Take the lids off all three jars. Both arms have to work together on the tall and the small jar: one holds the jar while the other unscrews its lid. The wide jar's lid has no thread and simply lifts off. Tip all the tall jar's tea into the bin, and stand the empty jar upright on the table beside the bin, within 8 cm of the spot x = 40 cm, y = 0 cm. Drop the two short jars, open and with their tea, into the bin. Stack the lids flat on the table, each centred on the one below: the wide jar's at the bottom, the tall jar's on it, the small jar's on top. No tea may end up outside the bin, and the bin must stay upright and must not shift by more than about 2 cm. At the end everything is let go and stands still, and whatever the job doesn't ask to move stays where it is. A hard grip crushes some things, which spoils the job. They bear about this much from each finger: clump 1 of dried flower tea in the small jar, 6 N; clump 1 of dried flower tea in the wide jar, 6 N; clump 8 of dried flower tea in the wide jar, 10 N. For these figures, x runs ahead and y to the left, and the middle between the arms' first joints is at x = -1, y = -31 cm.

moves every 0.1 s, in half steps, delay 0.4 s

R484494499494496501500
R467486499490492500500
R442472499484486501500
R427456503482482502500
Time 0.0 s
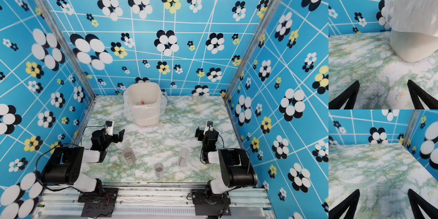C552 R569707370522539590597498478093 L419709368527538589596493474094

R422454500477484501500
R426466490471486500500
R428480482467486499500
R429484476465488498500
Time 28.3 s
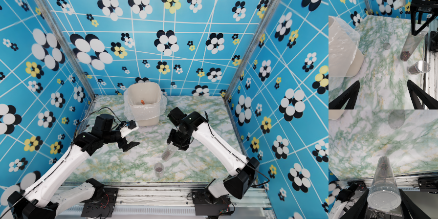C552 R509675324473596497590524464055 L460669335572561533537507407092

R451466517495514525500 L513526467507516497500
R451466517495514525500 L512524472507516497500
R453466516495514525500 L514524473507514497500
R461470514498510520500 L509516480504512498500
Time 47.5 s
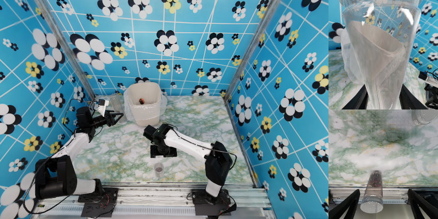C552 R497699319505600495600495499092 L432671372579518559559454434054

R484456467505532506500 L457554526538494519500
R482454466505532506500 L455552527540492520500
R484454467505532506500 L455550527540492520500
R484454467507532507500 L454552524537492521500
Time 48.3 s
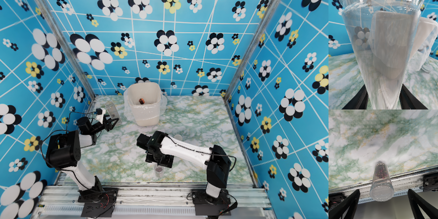C552 R493697309505600494595493471092 L417694382571512569570477432054

R499464494504508508500 L485524507516496511500
R498464496504504508500 L487530505513496509500
R498464496504504508500 L489528505512496508500
R498464496504502508500 L492528504512496508500
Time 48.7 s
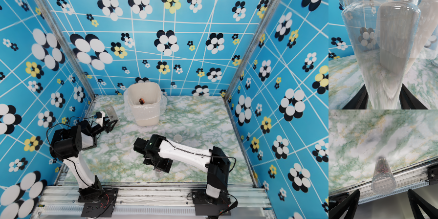C552 R491696305505600495592493461092 L413701384569508572572488432054

R498464496504502508500 L493516503510498507500
R498464496504502508500 L495516504508498506500
R498464496504502508500 L495514504508498506500
R498464496504502508500 L496520502507498505500
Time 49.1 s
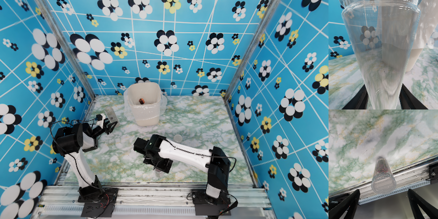C552 R491696305505600495591493459092 L411706384568507573573491433054

R498464496504500508500 L497518501504498505500
R498464496504500508500 L497514501504498505500
R499468497504500505500 L497514501504498505500
R501476496 L497520501
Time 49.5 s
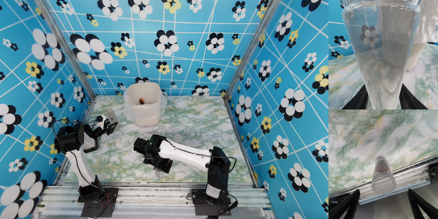C552 R491696305505600495591493458092 L411709385568506573574494433054

R501480496 L497522501
R501482496 L497516501
R501482498 L497508501
R501482498 L497504501
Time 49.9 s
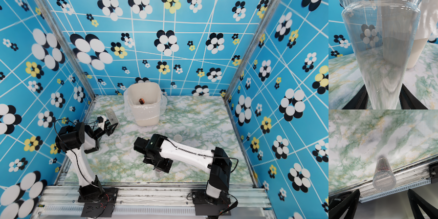C552 R491694305503600495591495458092 L410711385568506573574495433054

R501482498 L498506499
R501482498 L498506499
R501482498 L498506499
R501482498 L498508499
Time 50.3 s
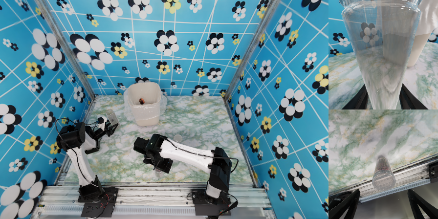C552 R491694304503600495591495458092 L410712385568506573574495433054

R499484497 L498508499
R500488500 L498508499
R500492500 L498508499
L498508499
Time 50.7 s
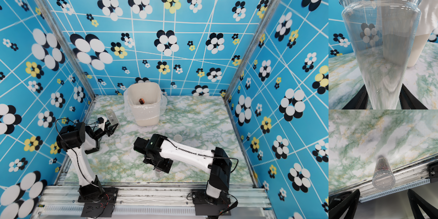C552 R491693304503600495591495458092 L410712385568506573574495433054

L498508499
L498506499
L498504499
hold
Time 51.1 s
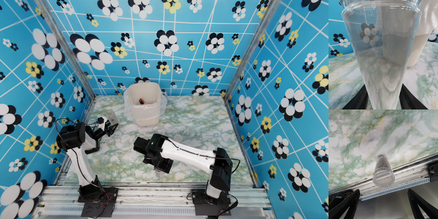C552 R491692304502600496591496458092 L410712385568506573574496432054

hold
hold
hold
hold
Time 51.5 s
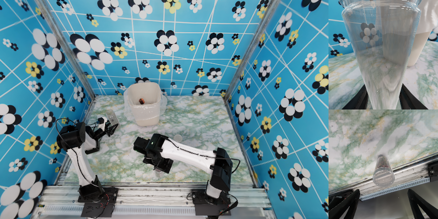C552 R491691304502600496591496458092 L410713385568506573574497433054

hold
hold
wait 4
R502522501 L500506500
R502542501 L500510500
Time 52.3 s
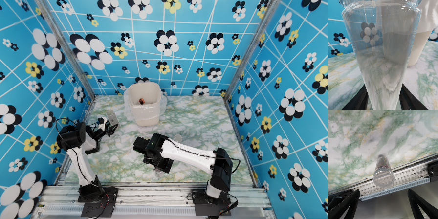C552 R491691304502600496591496458092 L410713385567507574574496433054

R502556501 L500516500
R501562503 L499516502
R495554504 L499510502
R494550505 L499510502
R494538505501500503494 L499508502497500498540
R497530505501500503494 L499506502497500498540
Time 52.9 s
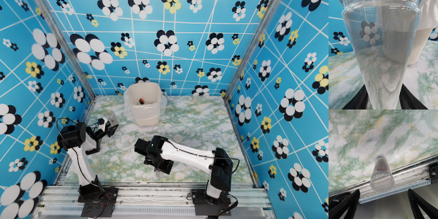C552 R492697304503600496591495458092 L410715384567506574574497433054

R498522503499500502488 L499506504497500498525
R501520503500500500488 L499504504
R503516502498500499488 L501504503
R504516501498500499488 L501504503
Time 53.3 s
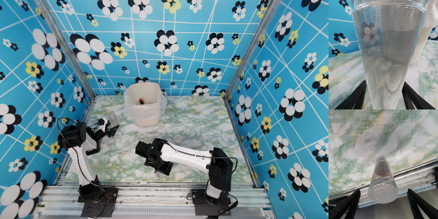C552 R491701304502600497591497458089 L410715384567506574574498433079

R507516500499500497488 L486494488
R507516500499500497488 L472486471
R507516500499500497488 L465474449497500501500
R507516500498500499488 L467454436
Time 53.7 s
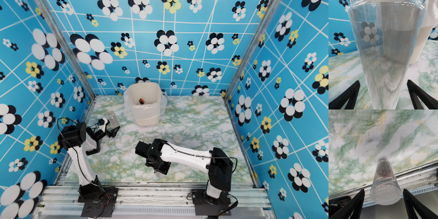C552 R491702304501600497591498458070 L410715384567506574574498433092

R506516499498500499488 L494442428503504507500
R504516501497500498488 L516446424502502511500
R504490501498500496494 L542460422498504513500
R504464501497500498494 L553470427495506514500
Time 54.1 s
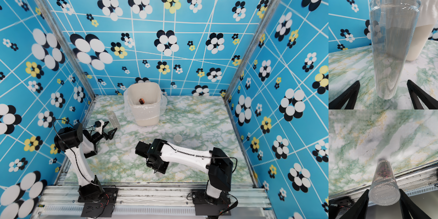C552 R491702304501600497591498458056 L404715379563508577577495437092

R513436502501504506494 L558474438495510514500
R520418502504506515504 L565476445494514513500
R524438500504506512500 L549490464493514507500
R528448505506510523500 L554490467491518506500
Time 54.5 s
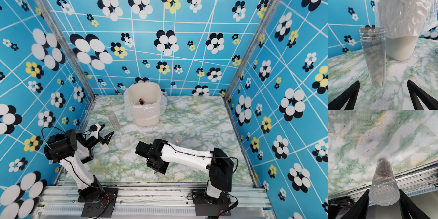C552 R491700304501600497591498458055 L406705365562510578578501438092

R530464513507514532500 L563488466488522504500
R521470534505516535500 L580476458489528505500
R500464549499516536500 L585470454491528506500
R471464567493512532500 L583480453488528506500
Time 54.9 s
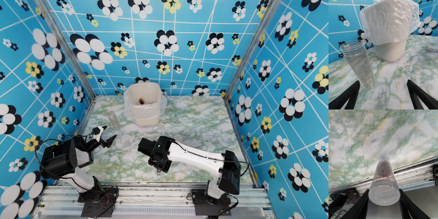C552 R493690304493600500590506457055 L412700359564513575575508435092

R458466575487508525500 L582484455485526507500
R450460575488504528500 L580484455484526509500
R456460571487504530500 L577476459486524510500
R466470552489500526500 L574470459488524511500
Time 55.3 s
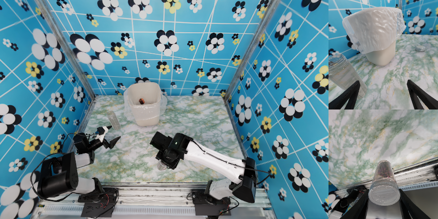C552 R499684310479598505582521447055 L425693354574516566564513425092

R470476540491500523500 L574470456488524511500
R471482531492498519500 L571470457486522513500
R471482531492498519500 L567470456488522514500
R473482535493498517500 L552476463490516510500
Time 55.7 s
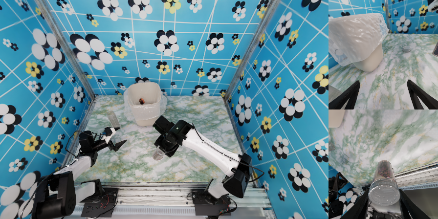C552 R495678322469595503576527441055 L436690348580521556554514417092

R478484536493500517500 L539482471492512509500
R476484535493500517500 L531486476492510509500
R476484535493500517500 L532480478493510507500
R475482536493500517500 L532472478498510506500
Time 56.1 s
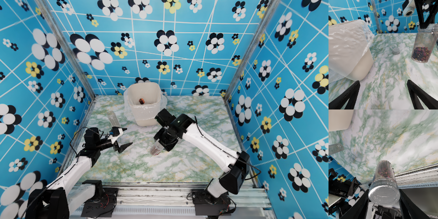C552 R492675327461592502572531438055 L449683342586528543540515410092

R473482535493500517500 L533472477498510506500
R474482533493500517500 L533472477498512506500
R476482532493498517500 L532470478498512506500
R480488522494498515500 L521474483499508504500
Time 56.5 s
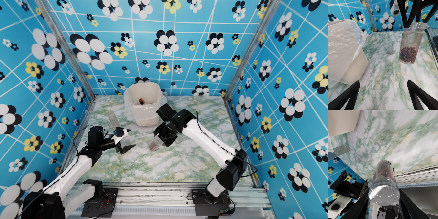C552 R491672332457590501569534436055 L453683340586533539536513408092

R483494515496496512500 L521478483499508504500
R484498509496496509500 L521480483498506503500
R484500509496496509500 L524476483501508503500
R486500510497496508500 L516476487502506501500
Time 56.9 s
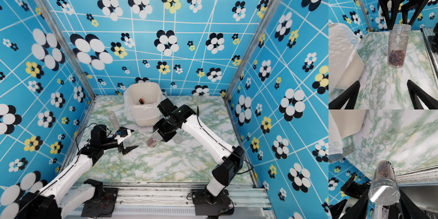C552 R489669336452588500565536433055 L458680337587536534531514406092

R486500510497496508500 L516478487500506500500
R486500510497496508500 L516478487499506502500
R486500510497496508500 L523474484499508502500
R486500513500496507500 L519474486499508502500
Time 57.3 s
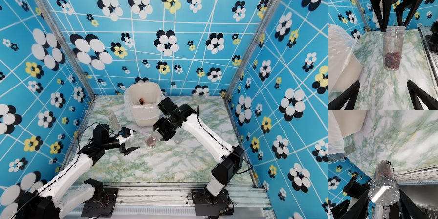C552 R489669336451587500565536433055 L460680336587538531528514405092

R486500513500496507500 L512480489
R486500513500496507500 L508484491
R486500513500496507500 L507486490
R486500513500496507500 L508484491
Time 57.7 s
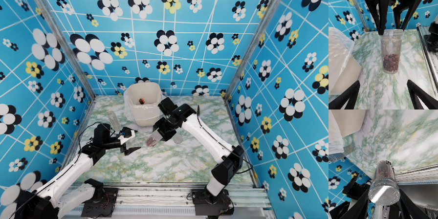C552 R489669336451587499565536433055 L462679335587539530526515405092

R486500513500496507500 L508482491
R488500511500498507500 L508482491
R489496509500498507500 L508482491
R491494506 L508482491
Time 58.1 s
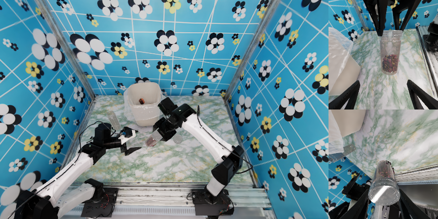C552 R489669336451587499565536433055 L462679335587540529526514404092

R492496504 L508482491
R495498504 L507482490
R495498504 L507482490
R495498504 L506484492
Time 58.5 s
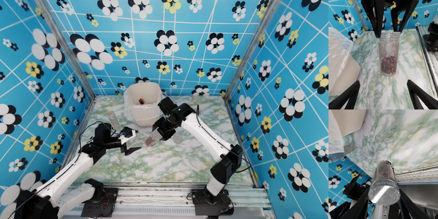C552 R488669337449586498565536434055 L462679335587540529526514404092

R495498504 L505484493
R497498505 L505484493
R497498505 L505484493
R497498505 L505486493
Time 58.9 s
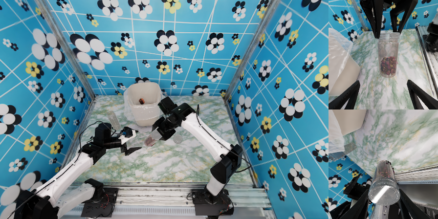C552 R488669337449586497565537434055 L463678335587540529525514404092

R498498503 L505486493
R496498502 L505486493
R498498503 L505488493
L505488493
L505490493
L505490493
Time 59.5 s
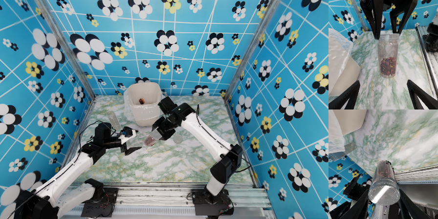C552 R488669337448586497565537434055 L463678335587540529525514404092

L505488493
L505490493
L505490493
L518496491501502496500
L531504490499500494500
L546514497499498494500
L548526509496496495500
L548530521498494496500
L548528526498492496500
L543520525501492496500
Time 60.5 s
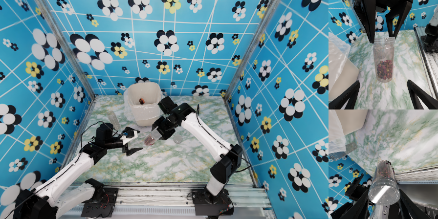C552 R487669337448585498565538434055 L467678333588539526522515404092

L538516522503494495500
L523508516503494495494
L512500511503494495494
L504496505502496494488
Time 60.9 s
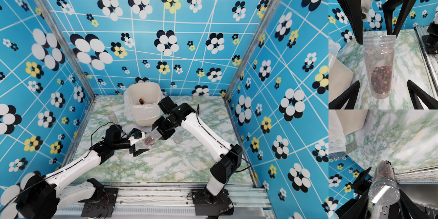C552 R487669337448585498565538434055 L474684335588540525522512403092

L502498501501498496488
L502502497498498496488
L501506496497498498488
L501506496497498498488
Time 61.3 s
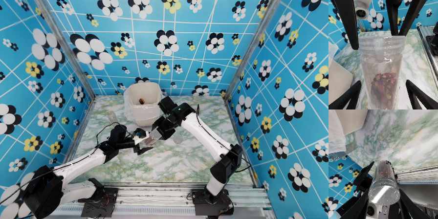C552 R487669337448585498565538434055 L478685338588539528524514404083

L501506496496500499488
L501506496497500498488
L501506496497500498488
L501506496497500498488
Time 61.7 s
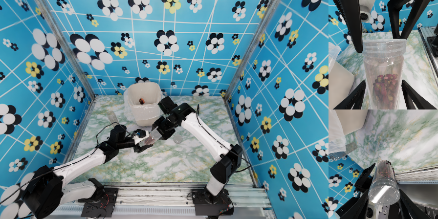C552 R487669337448585498565538434055 L478684338588538529525514404067

L501506496497500498488
L501506496497500498494
L501506496496500499494
L501504496497500501494
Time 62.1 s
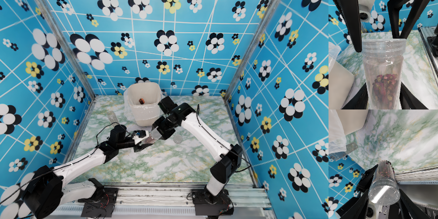C552 R487669338448585498565538434055 L478684338588538529525514404054

L501504496497500501504
R501498498526460498500 L501504496
R501498498551420496500 L501504496
R501498498573386497500 L501504496
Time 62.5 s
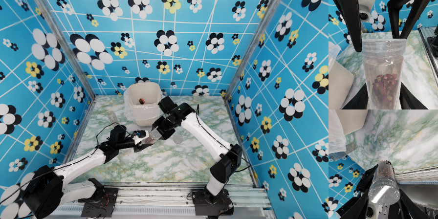C552 R487669338448585498565538434055 L478685338588538529525514404054

R501498498586366496500 L499504494
R503496499590358497500 L499504494
R503496499593354496500 L499504494
R503496499593352496500 L499504494
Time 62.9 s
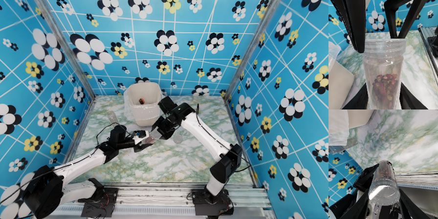C552 R487669338448586498576544452055 L478685338588538529526514404054

R501494498593352496500 L499504494
R504492498567392498500 L499504494
R504490498543432498500 L499502497
R511476498522464500500
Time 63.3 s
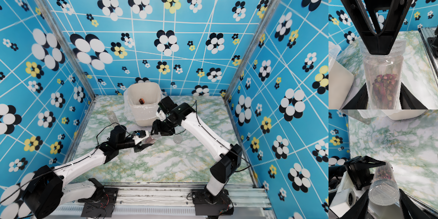C552 R487669337450587499583548527055 L478685338588538529526514404054

R517464497512482501500
R539462503507488497500
R561472503500492490500 L500494500
R573512507495490482500 L502492501
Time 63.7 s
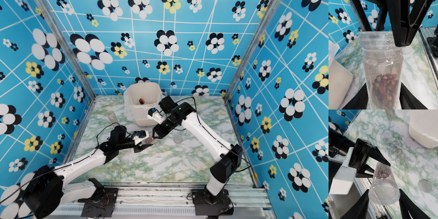C552 R488668337452588500557531576055 L478685337588538529526512404054

R572546508492488477500 L502492501
R567572505489488473500 L502492501
R562586509492488470500 L502492501
R560592515493488468500 L502492501
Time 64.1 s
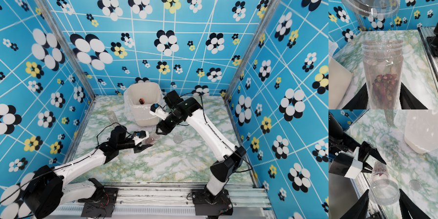C552 R493660340451587505553525581055 L478686337587539528526512404054

R558590518496488468500 L502492501
R553594525497490469500 L498480513501496498500
R549596527497490469500 L493468524501490498500
R544596528499490470500 L492458533499486497500
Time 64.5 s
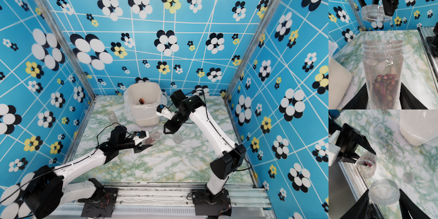C552 R503667343460592502552522582055 L478686337588539528526512404054

R539592527499490470500 L486436551499480497500
R538586526500492471500 L479426566497472498500
R532572520500494476500 L476432566496470499500
R534568518499494477500 L473436567492468502500
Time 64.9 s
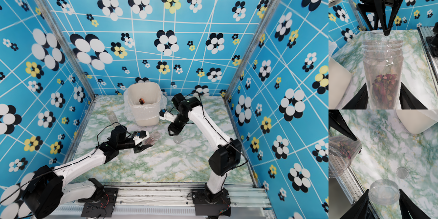C552 R510679347472596499551516585055 L478685337587540528526511404054

R535568517499494477500 L472442566489468502500
R533566513498496479500 L470448564486468503500
R530558506496496481500 L469450569486466503500
R527548504495496482500 L469454569485466504500
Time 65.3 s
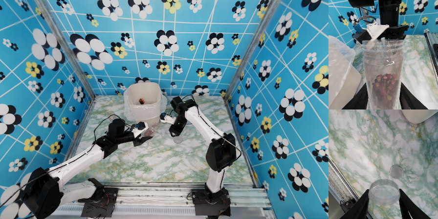C552 R513690352483599499549509587055 L477675344585538536535511407054

R523540502496498485500 L469456566485466504500
R526542498494498484500 L467452569486466503500
R526544498494498484500 L466450571486464503500
R527546497494498484500 L465450575486464503500
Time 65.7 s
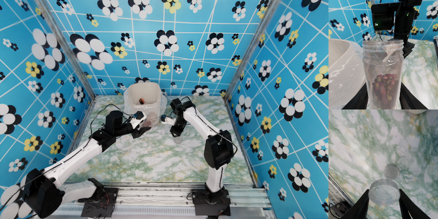C552 R516697355491600501547504588055 L474663353579539547548507413054

R527552497491498484500 L464454580486462503500
R528554495491498484500 L461460585486460503500
R526552494493498485500 L461470580485462504500
R524556490493498485500 L460484586485462504500
